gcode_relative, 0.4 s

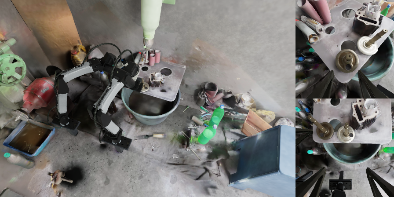R 276 -271 509, 47 -1 -88, -2 -100 0, 93. L 407 -126 454, 49 -50 -71, -71 -70 0, 55. Camera -377 -610 1354, 56 21 -80, 34 -94 -1

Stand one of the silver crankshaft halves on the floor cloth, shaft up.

T2 G91 G1 X-0.1 Y-0.2 Z-0.6 A0.2 B0.1 C0.0 S55.0
